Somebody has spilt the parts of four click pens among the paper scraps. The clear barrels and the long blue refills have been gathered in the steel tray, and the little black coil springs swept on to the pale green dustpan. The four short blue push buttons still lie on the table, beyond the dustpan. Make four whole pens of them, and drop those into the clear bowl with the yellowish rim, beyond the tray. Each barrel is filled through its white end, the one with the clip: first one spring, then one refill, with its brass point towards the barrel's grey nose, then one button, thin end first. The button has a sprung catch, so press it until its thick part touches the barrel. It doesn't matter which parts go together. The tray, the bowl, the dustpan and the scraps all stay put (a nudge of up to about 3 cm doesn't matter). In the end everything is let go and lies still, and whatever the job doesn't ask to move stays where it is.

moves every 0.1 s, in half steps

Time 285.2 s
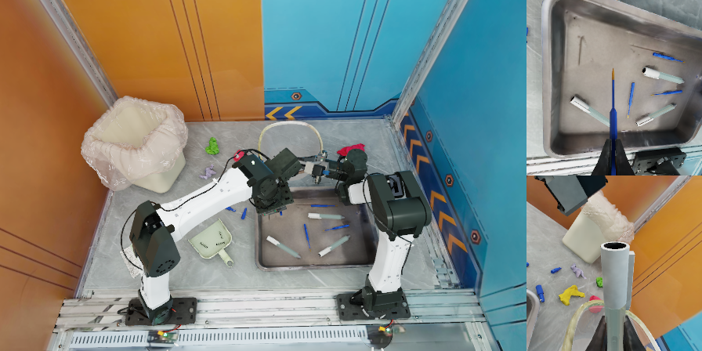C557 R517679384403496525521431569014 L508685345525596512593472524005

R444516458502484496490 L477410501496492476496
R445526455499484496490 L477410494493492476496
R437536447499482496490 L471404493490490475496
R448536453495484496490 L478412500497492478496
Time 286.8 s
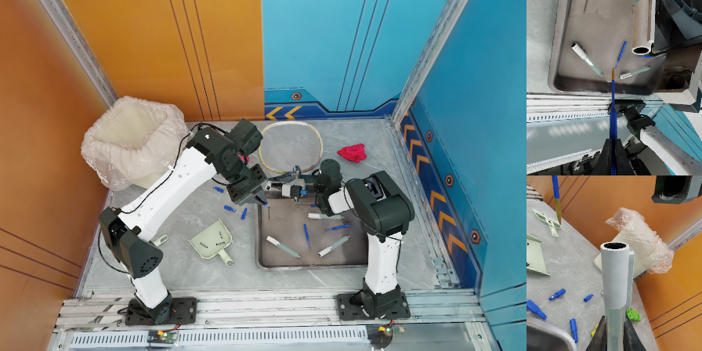C557 R499687369400499505504428570014 L498665339548587488581462545005

R498514497493500497490 L497480527514500493496
R500508500 L497480527515500494496
R501504502 L498480526515500494496
L500480522515500494496
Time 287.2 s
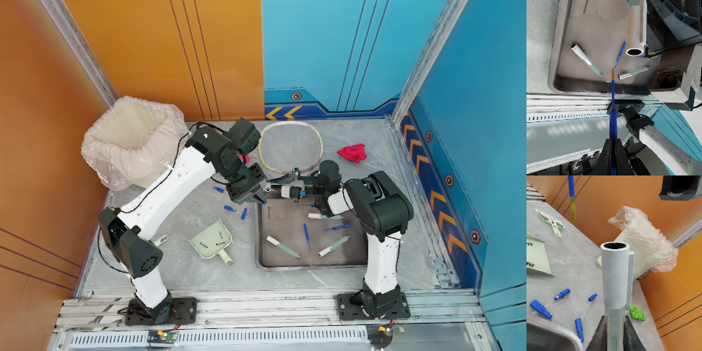C557 R499688368400500505503430571014 L498665339548587488580461545005

L500480522515500494496
L500480522515500494496
L500480522515500494496
L499482520514500495496
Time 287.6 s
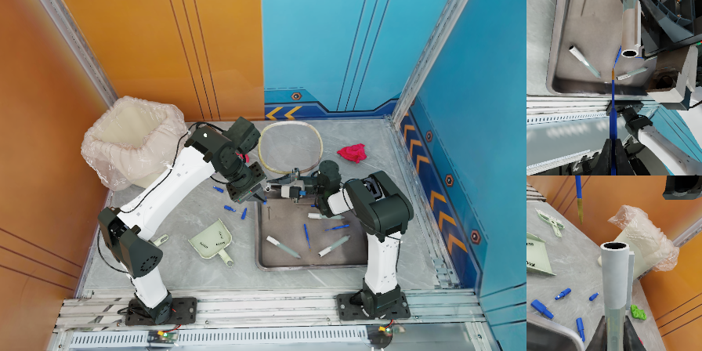C557 R499688368400501505503430572014 L498665340549586489580460544005

L499482516512500496496
L498484511511500498496
L499486506509500499496
L497492502
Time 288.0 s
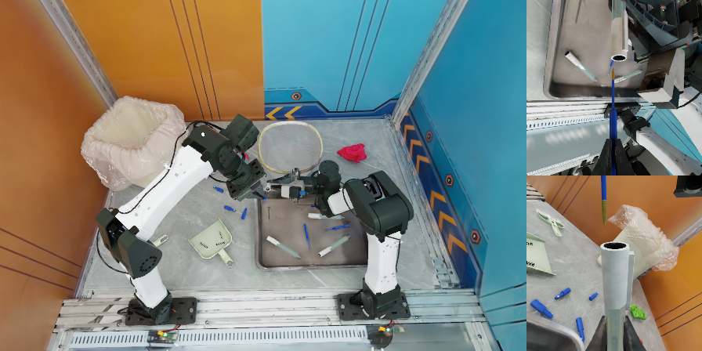C557 R499688368400501505503430572014 L498663342551586493580457542005

L497494499
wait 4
L504504502
L506508505
L508510509
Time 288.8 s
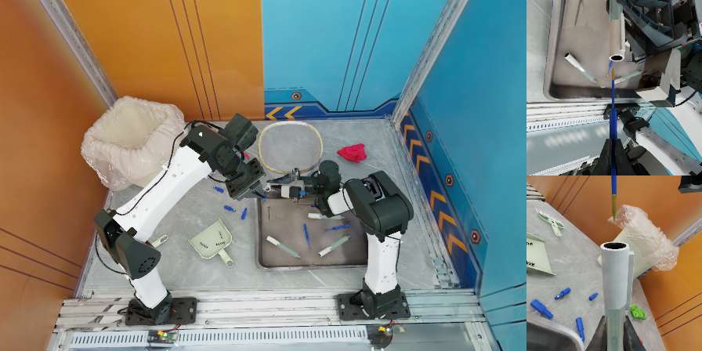C557 R499688368400501505503430572014 L498662342551586495579456542005

L511514512
L510516510
L508518509
L507520507
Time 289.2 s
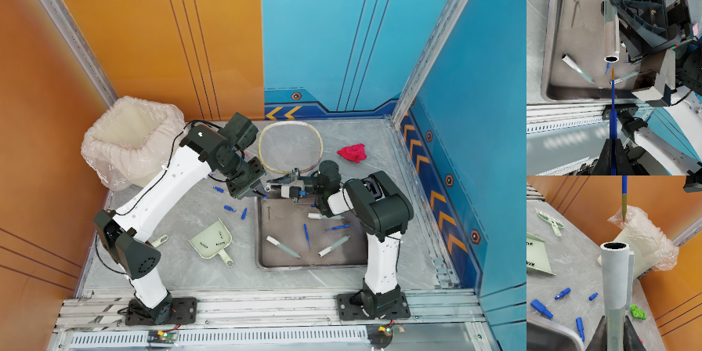C557 R499688368400501505503430572014 L498662343552586496579454541005

L506520505
L506520505
L506520505495500503496
L506520505495500503496
L503516505
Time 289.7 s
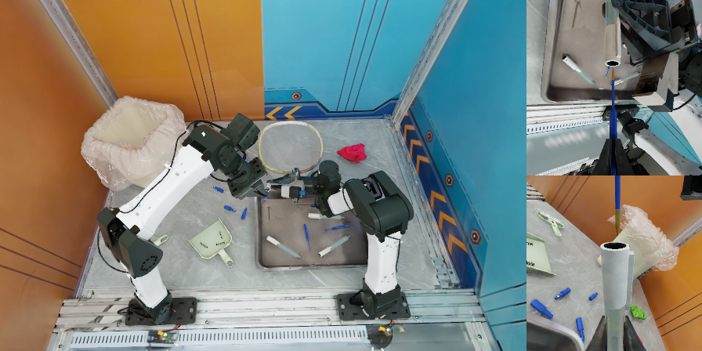C557 R499688368400501505503430572014 L499664344551586494579456542005

L501508502
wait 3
L498500501
L498500504
L499502506
L498504508
L500508510
L499510513
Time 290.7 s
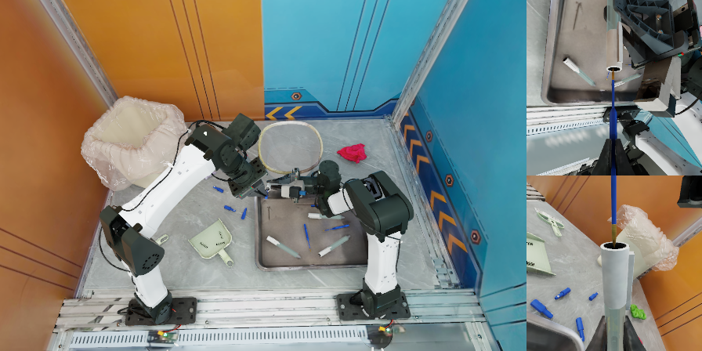C557 R499688368400501505503430572014 L499665345550586494580456542005

L501520523
L502530530
L504536534
L503534529
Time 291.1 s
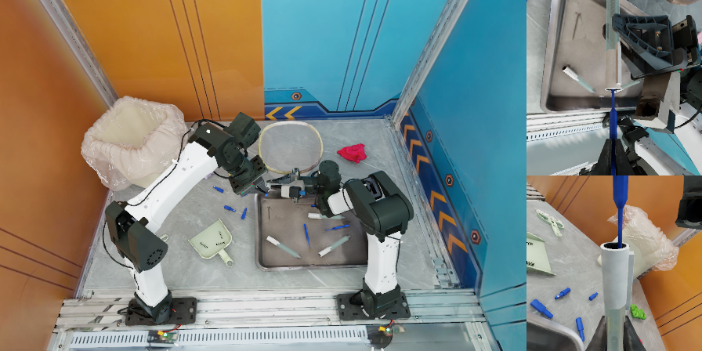C557 R499688368400501506503430572014 L499668349550586495579456542005

L503530525
L501522516
L502522513
L500522514
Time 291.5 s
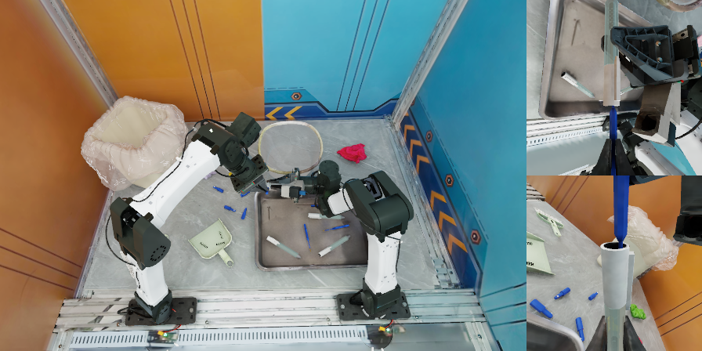C557 R499688368400501506504430571014 L499670351550586495580456542005

L500524514
L500524517
L500524517
L501522516
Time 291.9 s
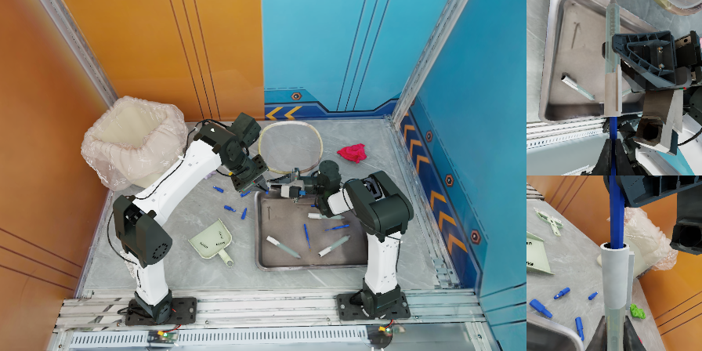C557 R499688369400501506504430571014 L499673353550586494580457542005

L501518512
L500514507
L499510506
L499510506
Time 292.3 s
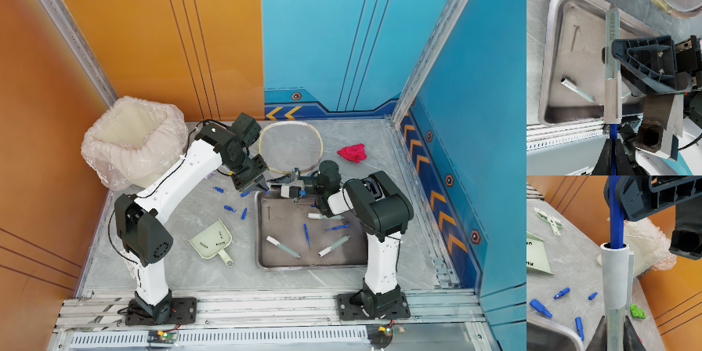C557 R499688369400501506504430571014 L499673354550586494580456542005

L499510506
L501508504
L499506503
hold
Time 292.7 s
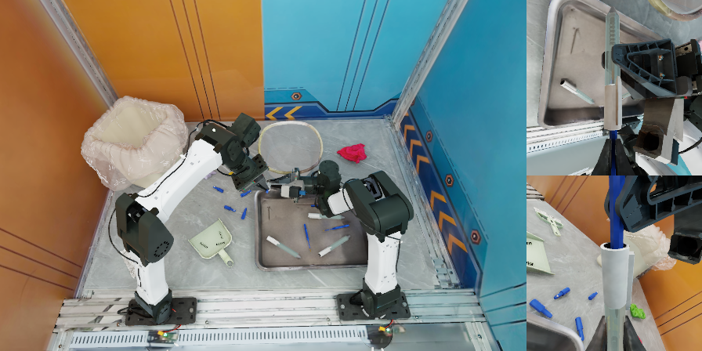C557 R499688369400501506504430571014 L499674355551586494579456542005

hold
hold
hold
L501500497498500501526
L501500497498500501526
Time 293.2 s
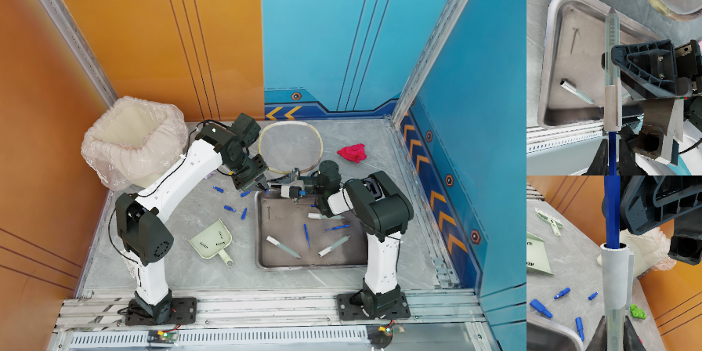C557 R499688368400501505503430572014 L499674355551586494579456542020

L501500497498500501519
hold
hold
L498498497
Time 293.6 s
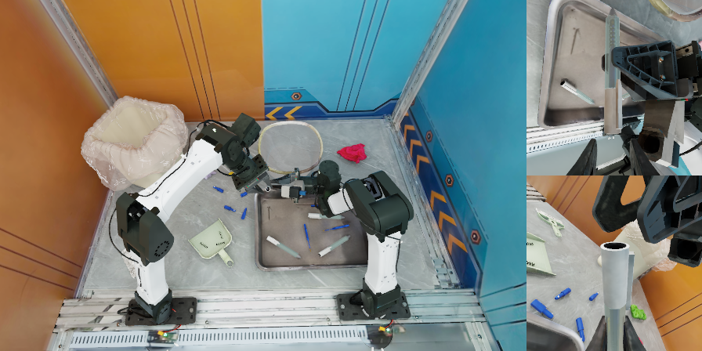C557 R499688368400501505503430572014 L499675355550586494580456542030

hold
hold
R501496512494502502490 L486474497
R503490522488504501490 L471450500
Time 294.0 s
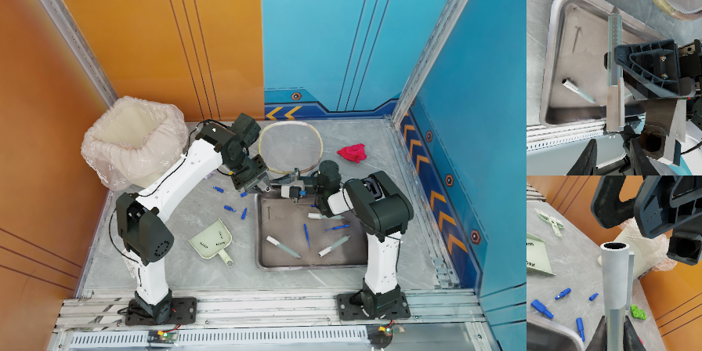C557 R499688368400501505503431572014 L498673354550586494580457542030

R504486531484504501490 L464476508510510508500
R503482539481504501490 L462518512517520518500
R506480544480506502490 L466570507519528528500
R508484543477506501490 L467592508524532532500
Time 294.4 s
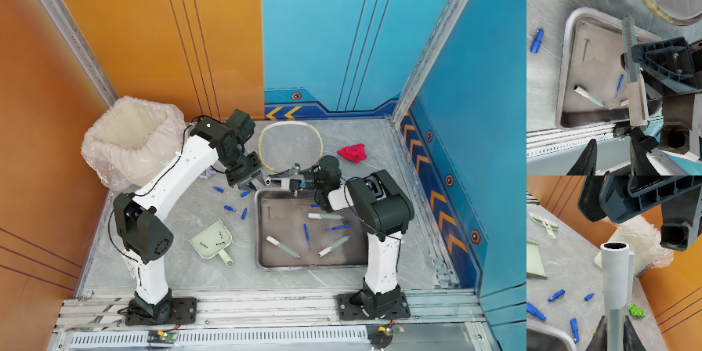C557 R499686372400500507505435576014 L493675356544590495585460534030

R505492533478504500490 L476574511523526526500
R505492533478504500490 L479568519526528523500
R507492534478504500490 L483566521530530523500
R507494532481504501490 L487558514525526519500
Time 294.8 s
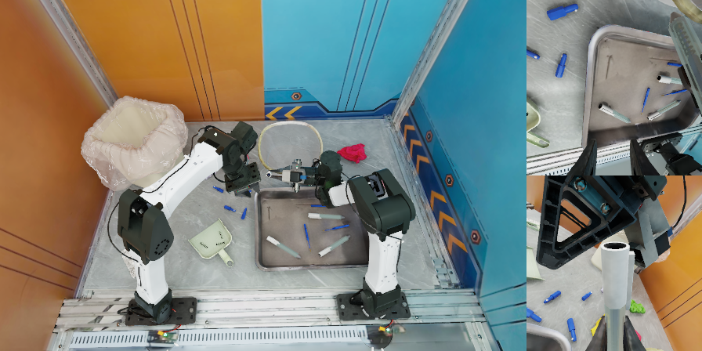C557 R500684376400500509507440580014 L489687356532595496593469520030

R507492534480504502490 L484564511525528522500
R507492534477504501490 L480564516529532524500
R506494530481502501490 L483550514525526519500
R508496533478504500490 L478554510525530522500
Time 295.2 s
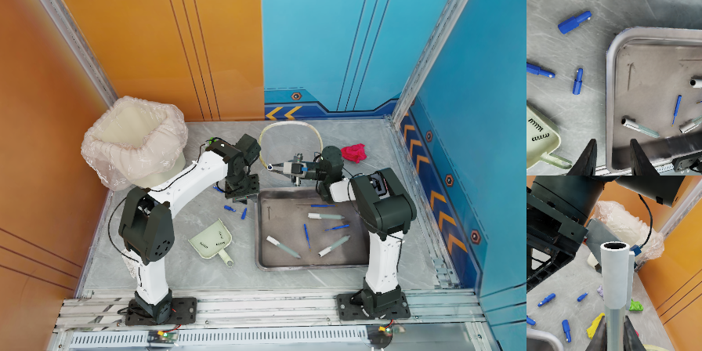C557 R501681379401500510509445583014 L486698356523597499597478506030

R509496535476504500490 L475558513527532525500
R509494538476504500490 L467566505526536528500
R509492538477504501490 L466560504526534528500
R508496533478502500490 L472544509526530523500
